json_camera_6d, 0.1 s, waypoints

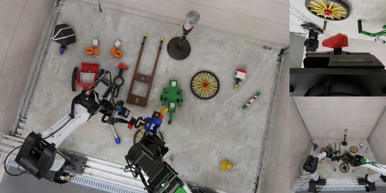R 20 144 905, -7 -49 87, 82 47 33, 32. L -54 103 992, 82 48 31, 41 -87 27, 15. Camera 1139, 0 -13 -99
{"right": {"position": [0.020, 0.144, 0.905], "rotation": [0.568, -0.736, -0.368, 0.820, 0.469, 0.328], "gripper": 0.032}, "left": {"position": [-0.054, 0.103, 0.992], "rotation": [-0.396, 0.096, 0.913, 0.408, -0.873, 0.268], "gripper": 0.015}}

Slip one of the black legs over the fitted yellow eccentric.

{"right": {"position": [0.021, 0.144, 0.905], "rotation": [0.570, -0.733, -0.370, 0.819, 0.471, 0.329], "gripper": 0.019}, "left": {"position": [-0.048, 0.104, 0.994], "rotation": [-0.401, 0.083, 0.912, 0.393, -0.884, 0.253], "gripper": 0.000}}
